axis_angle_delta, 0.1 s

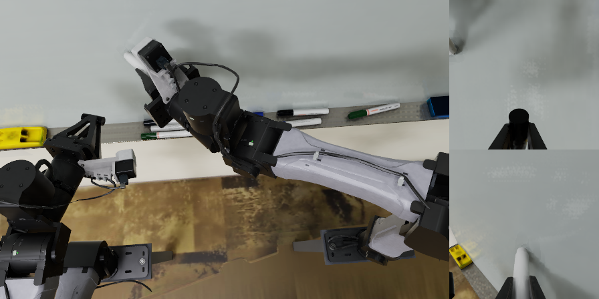R 317 140 327, 75 65 -15, 66 -75 1, 16. L 259 261 244, 92 -29 -27, -25 8 -96, 17. Camera 16 21 811, 29 -1 -96, -7 -100 -1

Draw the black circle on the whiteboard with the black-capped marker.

right position: 2.2 -1.6 -5.3; rotation: -0.13 0.14 -0.98 8.8; gripper: 0.0
left position: 0.0 0.0 0.0; gripper: 0.0
